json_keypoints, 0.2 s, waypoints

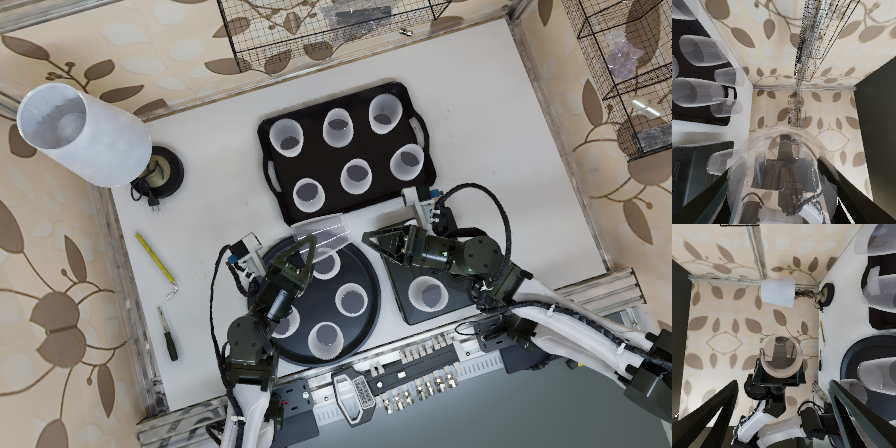R 288 -9 273, 49 87 -4, 3 -6 -100, 94. L 310 95 275, 65 -76 0, 1 0 100, 74. Camera 254 64 974, 11 -3 -99, -29 -96 0
{"right": {"points": [229.4, -113.1, 278.1, 286.8, -5.2, 330.1, 289.8, -12.1, 216.6]}, "left": {"points": [232.0, 186.3, 275.3, 309.9, 94.7, 321.9, 309.4, 94.8, 227.7]}}

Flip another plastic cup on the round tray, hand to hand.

{"right": {"points": [228.7, -116.6, 277.6, 285.2, -9.6, 332.6, 288.0, -13.4, 218.5]}, "left": {"points": [227.8, 185.3, 271.8, 305.9, 94.7, 299.7, 305.8, 93.6, 246.9]}}
